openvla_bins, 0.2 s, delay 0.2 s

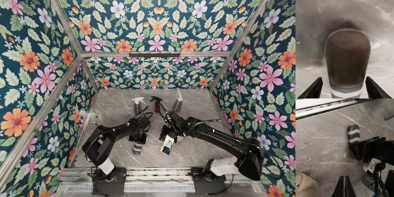R 81 246 738, -54 54 65, -80 -56 -20, 2. L -68 308 870, 0 64 77, 98 16 -14, 70. Camera 903, 0 -64 -77

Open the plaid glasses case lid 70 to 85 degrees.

121 135 133 136 123 131 0 128 128 128 128 128 128 194
